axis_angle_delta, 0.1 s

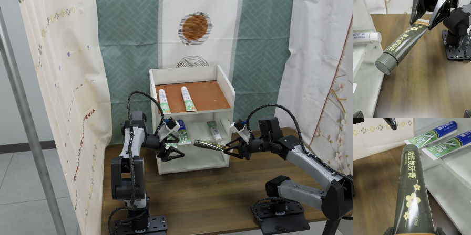R 148 -95 222, 41 84 -36, 89 -45 -5, 39. L 157 97 245, 6 -91 -40, -100 -6 -1, 87. Camera -862 248 1061, 83 -12 -55, -15 -99 -1

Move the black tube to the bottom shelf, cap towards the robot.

right position: -1.7 0.4 0.8; rotation: 0.32 -0.35 0.88 7.5; gripper: 0.0
left position: -0.6 -0.8 -0.2; rotation: -0.31 0.17 -0.94 3.2; gripper: 8.8
